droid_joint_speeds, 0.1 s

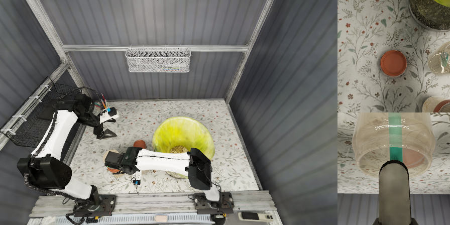R joints 77 113 100 -67 36 -108, 186 78 169, 60 2 -80, -3 100 0, 25. L joints 1 89 93 -82 39 73, 303 210 258, 15 -63 -76, -97 -25 1, 94. Camera -130 -71 883, 65 -1 -76, -2 -100 0

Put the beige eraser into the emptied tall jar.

[-0.01, 0.02, -0.05, 0.06, -0.06, -0.02, 0.89, 0.00, 0.00, 0.00, 0.00, 0.00, 0.00, 0.00]
